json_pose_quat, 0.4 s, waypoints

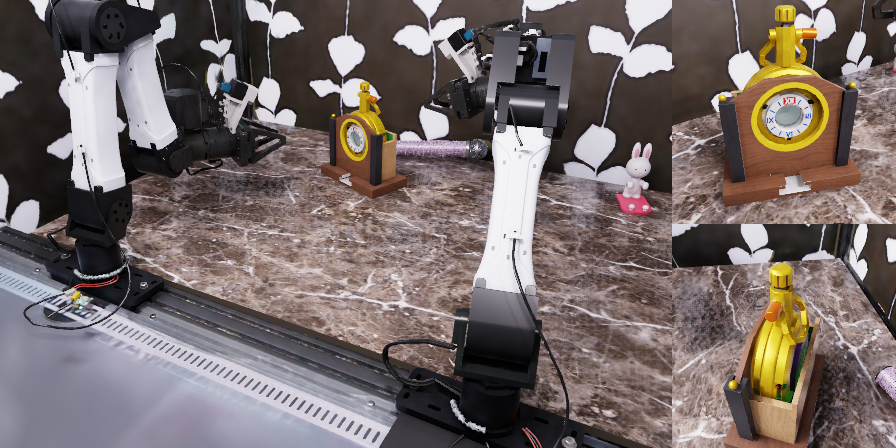R 524 -30 197, 11 94 -31, 99 -12 0, 32. L 374 230 132, 84 -54 -8, -55 -84 -1, 33. Camera -500 -400 527, 76 44 -48, 49 -87 -1
{"right": {"position": [0.524, -0.030, 0.197], "rotation": [0.390, -0.607, -0.537, -0.437], "gripper": 0.032}, "left": {"position": [0.374, 0.230, 0.132], "rotation": [0.190, 0.702, -0.213, 0.653], "gripper": 0.033}}

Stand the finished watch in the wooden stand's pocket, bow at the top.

{"done": true}
